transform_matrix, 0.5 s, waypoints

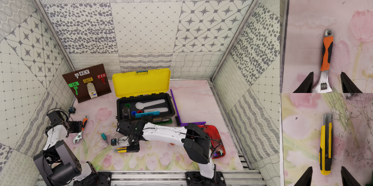R 154 103 70, -1 26 -96, 100 10 2, 51. L 281 440 81, 52 -1 -85, 2 -100 2, 48. Camera -107 29 895, 62 2 -78, 0 -100 -2
right matrix: -0.098 0.995 -0.007 0.154 0.960 0.097 0.262 0.103 0.262 0.019 -0.965 0.070; gripper: 0.051
left matrix: 0.853 0.019 0.522 0.281 0.027 -1.000 -0.007 0.440 0.521 0.020 -0.853 0.081; gripper: 0.048

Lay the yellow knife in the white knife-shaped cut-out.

right matrix: -0.094 0.996 -0.006 0.154 0.963 0.093 0.251 0.101 0.251 0.018 -0.968 0.067; gripper: 0.050
left matrix: 0.835 -0.039 0.549 0.282 -0.034 -0.999 -0.019 0.443 0.549 -0.003 -0.836 0.073
